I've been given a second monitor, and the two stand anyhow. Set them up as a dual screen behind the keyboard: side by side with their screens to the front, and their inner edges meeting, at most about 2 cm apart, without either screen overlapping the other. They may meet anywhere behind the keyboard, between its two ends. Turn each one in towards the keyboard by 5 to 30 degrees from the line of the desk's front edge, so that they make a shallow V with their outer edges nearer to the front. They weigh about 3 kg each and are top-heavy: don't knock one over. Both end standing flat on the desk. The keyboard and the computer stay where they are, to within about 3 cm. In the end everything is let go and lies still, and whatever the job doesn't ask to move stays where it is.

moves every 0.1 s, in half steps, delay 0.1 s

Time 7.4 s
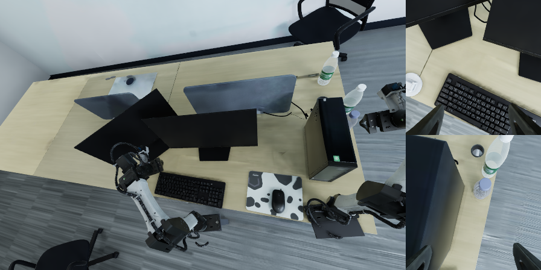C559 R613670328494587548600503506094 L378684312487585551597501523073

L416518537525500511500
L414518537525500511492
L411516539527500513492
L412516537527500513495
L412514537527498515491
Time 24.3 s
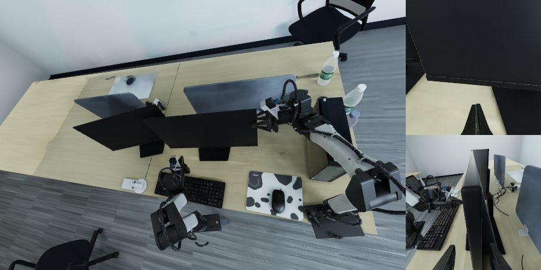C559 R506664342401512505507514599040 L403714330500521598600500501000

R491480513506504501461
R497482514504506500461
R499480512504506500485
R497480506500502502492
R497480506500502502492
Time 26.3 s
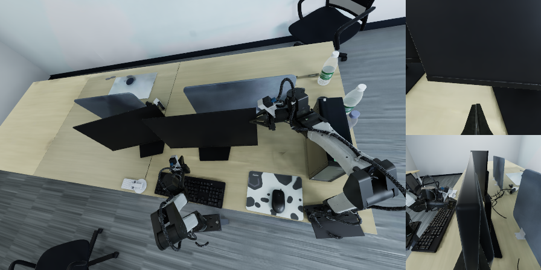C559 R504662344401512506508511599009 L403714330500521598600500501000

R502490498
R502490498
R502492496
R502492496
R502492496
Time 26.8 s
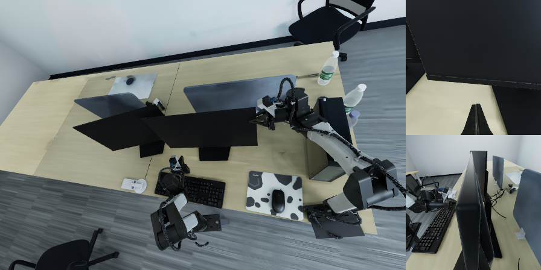C559 R504662344401512507508512599009 L403714330500521598600500501000

R502492496
R502492496
R502494496
R502494496
R502494496
R502494496
R502494496
R502474496504498502492
R502454498508498503492
R508432501510500505492
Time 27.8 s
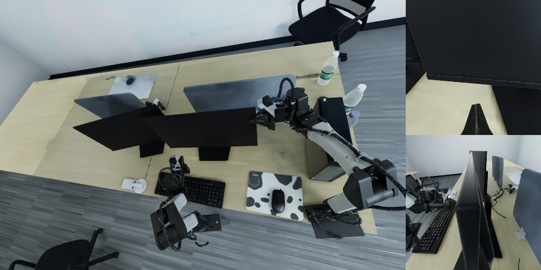C559 R504662344401512507509512599009 L403714330500521598600500501000

R514412503512500505492
R525410511515502508492
R539406514517504508492
R548412517521508508492
R558418526523512508492
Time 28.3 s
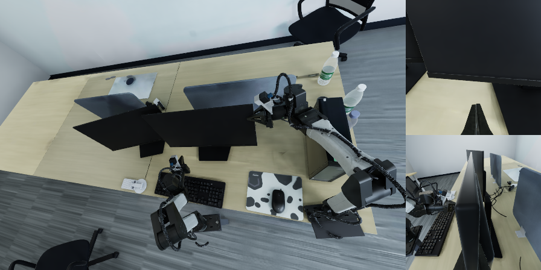C559 R502658346402515509512517598009 L403714330500521598600500501000

R568424519525510509492
R579424514529508509492
R588424507531506507492
R590424502535504508492
R591422494540502506492
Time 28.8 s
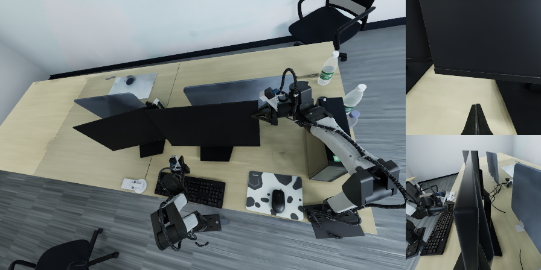C559 R508658348402515511515524596010 L403714330500521598600500501000

R590420485544500505492
R588416481546500505492
R589414475548498505492
R589410473550498505492
R592406469552498505492
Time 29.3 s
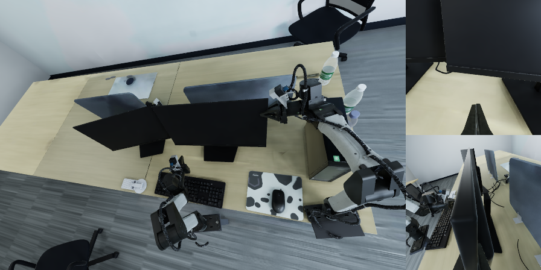C559 R517660349402516511515529595010 L403714330500521598600500501000

R580416470550498505492
R565424473550500503491
R542444466548496505492
R528460463546492505492
R522474462544490505492
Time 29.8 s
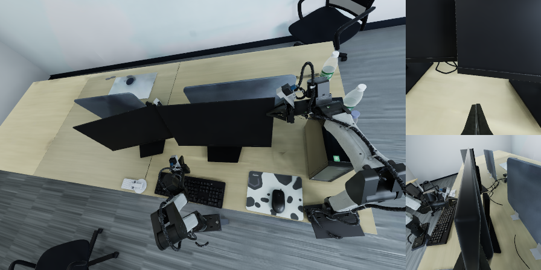C559 R522660348402516511515528595010 L403714330500521598600500501000

R520476464542490504492
R517484470538490506492
R515490473536488506492
R513496475534488506492
R512500479532488505492
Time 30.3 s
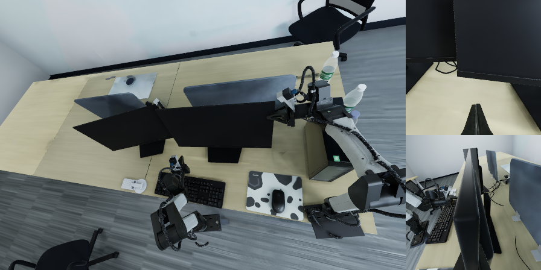C559 R522660345402515510514524596010 L403714330500521598600500501000

R510504479530488505492
R508510481528488505492
R506514481526488505492
R504518482524488505492
R506516485522488504492
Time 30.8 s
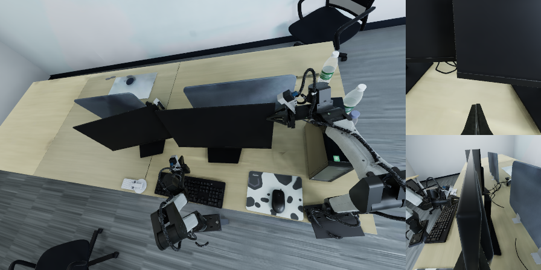C559 R522661343401514510512521597009 L403714330500521598600500501000

R505516488520490504492
R505516488520490502492
R507516489520490502492
R507516489520490502492
R505516488520490502492
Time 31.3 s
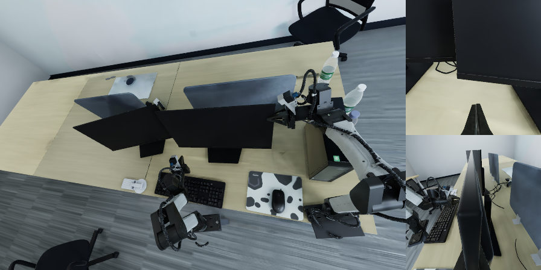C559 R522661343401513509512520597009 L403714330500521598600500501000

R505514490518490502492
R507514495518490502492
R504512496514492501492
R502508500510496501492
R500506504506498499492
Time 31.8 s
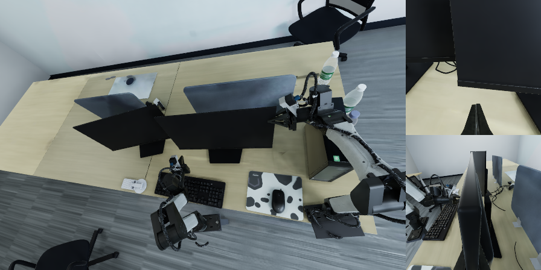C559 R523662341401511506508514599009 L403714330500521598600500501000

R499504506
R499502508
R499502510
R499502510494504497492
R499502510494504497492
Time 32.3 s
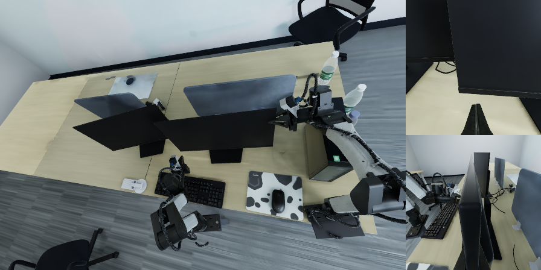C559 R523662340401510504505509599009 L403714330500521598600500501000

R499502510494504497492
R499502508496504498492
R499502506496504498492
R499504506496504498492
R499504506496504498492
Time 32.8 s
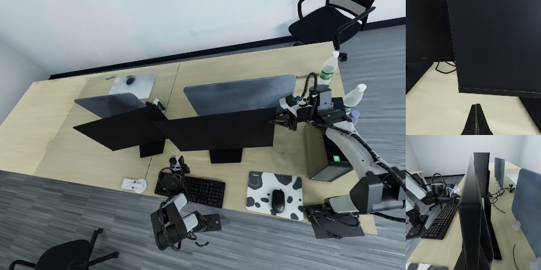C559 R523662341401510504505510599009 L403714330500521598600500501000

R500502502496504498531
R500500500496504498531
R526502497502506498539
R553518494504510496519
R547522489504508496509
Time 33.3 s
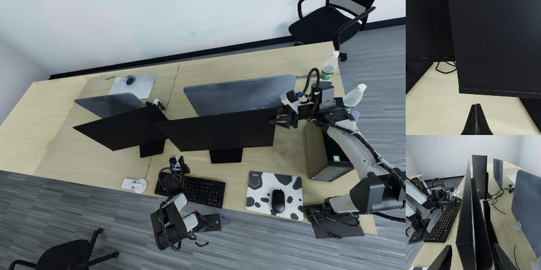C559 R525658342401510507508515599052 L403714330500521598600500501000

R545512479508506497522
R537502470512504497521
R538498468514504497511
R527504471514502497500
R529494471514506497517
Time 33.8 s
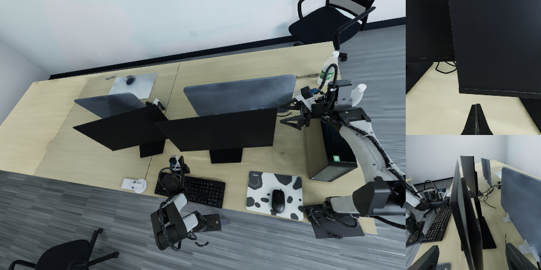C559 R535657343402511517519518597077 L403714330500521598600500501000

R537484472512510497517
R531490473512508497509
R515504475510502497500
R498518482506496497500
R496528485504496496500
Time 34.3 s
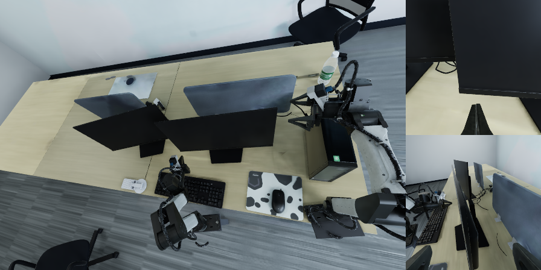C559 R542651341404510525527513595093 L403714330500521598600500501000

R493528487504496496500
R493528487504496496500
R495526487504496496500
R495524489506496497500
R495518491508496497500
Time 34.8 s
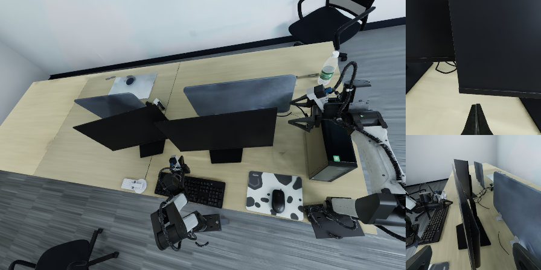C559 R542652340404510525526515595093 L403714330500521598600500501000

R497510494508496497500
R496502496508498499500
R496498498
R496496500
R498494504
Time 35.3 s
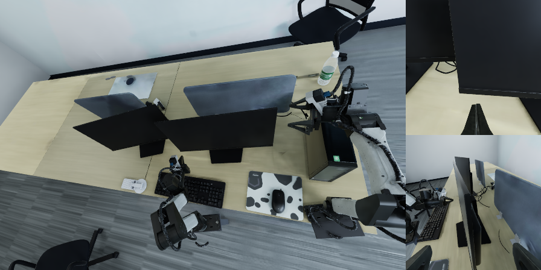C559 R541655339404511524526513596093 L403714330500521598600500501000

R500494504
R502496504
hold
hold
hold
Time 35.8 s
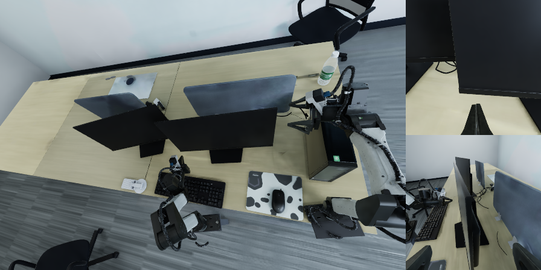C559 R541654339404510524525510596093 L403714330500521598600500501000

hold
hold
L504500519
L508500535500498498500
L509494551500494500500
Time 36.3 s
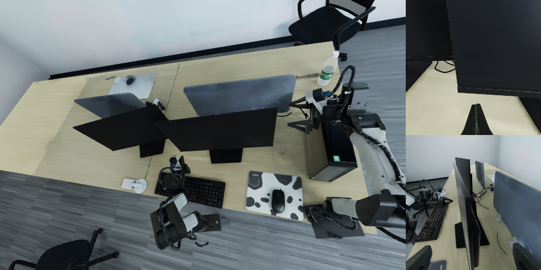C559 R541654339404510524525511596093 L404716331501523597600499500000

L499474562508490503500
L492464557510490503500
L491470545510492501500
L492470537510496501500
L496472538510498501500
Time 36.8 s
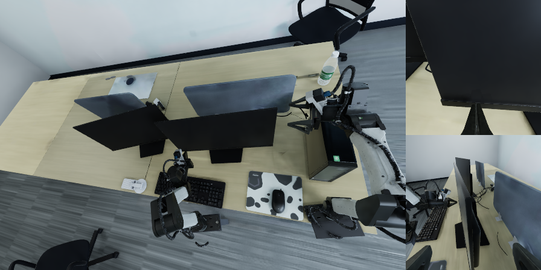C559 R541654339404510524525511596093 L407718338501526597600499500000

L489464545510510501500
L483456550510522501500
L484452555510526501500
L489450561512528503500
L495450562512526505500
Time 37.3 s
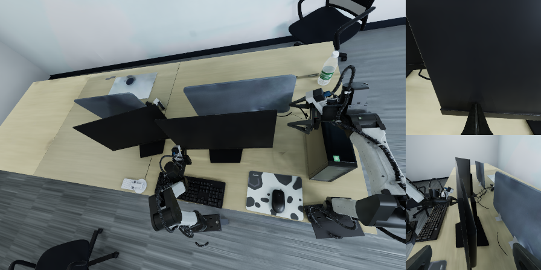C559 R541654339404510524525511596093 L405716344509526596600496492000

L496450560512524505500
L502452559510524505500
L508454557510524505500
L510456557510526505500
L512456556510528503500
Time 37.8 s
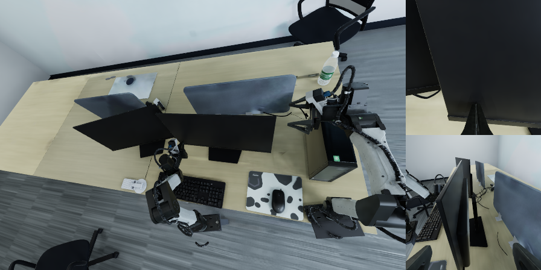C559 R541654339404510524525511596093 L403712354519524595598497482000

L516458556508528503500
L518460554508528503500
L523460553508528503500
L525462551508528503500
L524470539506524503500
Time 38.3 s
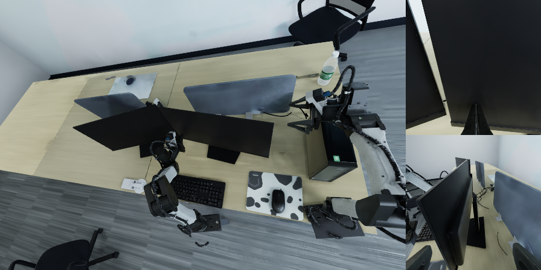C559 R541654339404510524525511596093 L403708363530523593595497470000

L523474531506520503500
L522480520506516503500
L515482512506510503500
L511482507506506503500
L508482503506502503500
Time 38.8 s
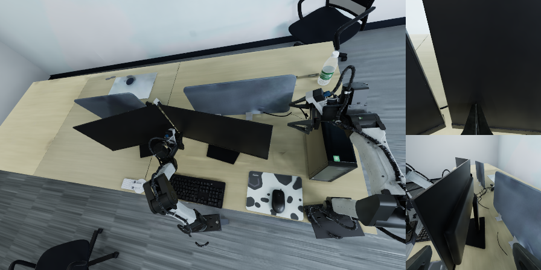C559 R541654339404510524525511596093 L404706365534523591594497466000

L502482498506498503500
L498482496506496503500
L495482491504492502500
L493478491506492503500
L493470493508494503500
L494464497510496503500
L494462499510496503500
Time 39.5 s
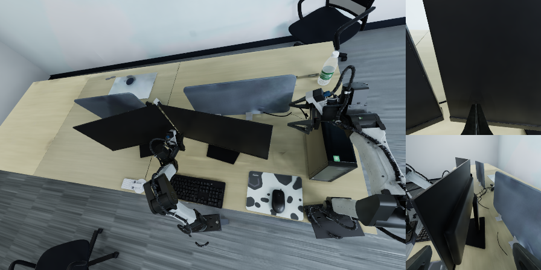C559 R541654339404510524525511596093 L404709364533525591594495467000

L494462499510496503500
L494462499510496503500
L496468500510498503500
L496480500506498503500
L496492500
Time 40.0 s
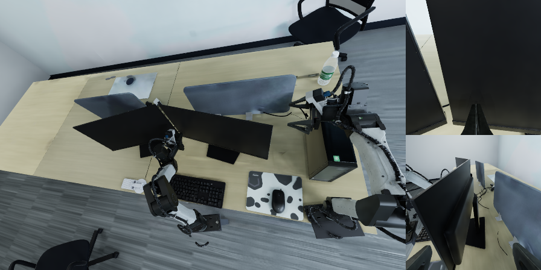C559 R541654339404510524525511596093 L404705364531522592595498468000

L498496500
hold
hold
hold
hold
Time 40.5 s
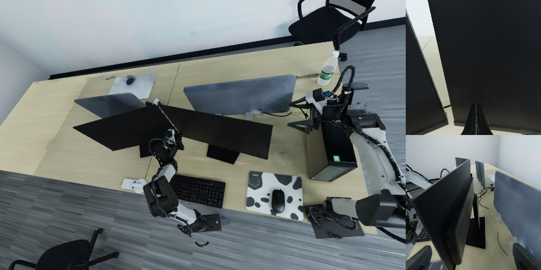C559 R541654339404510524525511596093 L403704364531522593595498469000

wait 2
L491494473
L482486446
L483484448
L482476442500504500526
L489480436496508498526
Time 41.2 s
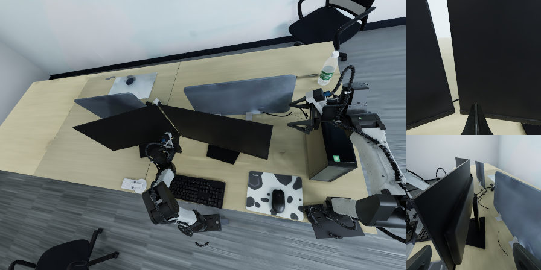C559 R541654339404510524525511596093 L400700358527519594596500472004

L496496445492510497518
L496486443492510497535
L500480442490512495534
L499466438486510495540
L498452441488510495535
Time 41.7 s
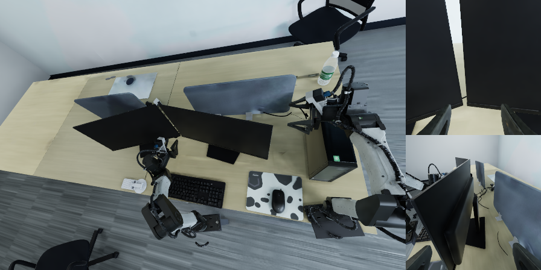C559 R541654339404510524525511596093 L396690347526516595596502473064

L508474463487512493524
L510494485487512493507
L511512495487510493500
L508516499489508493500
L506510501492508495500
